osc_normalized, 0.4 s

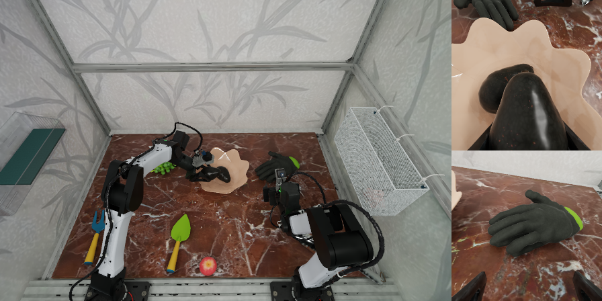R 380 -272 65, 89 -1 -45, 5 -99 13, 94. L 429 19 75, -9 -78 -62, -99 10 2, 59. Camera -123 -59 886, 64 0 -76, 0 -100 -1

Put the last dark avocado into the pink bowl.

[0.000, 0.000, 0.000, 0.000, 0.000, 0.000, -1.00, 0.003, 0.000, -0.002, -0.001, 0.000, 0.009, 0.10]
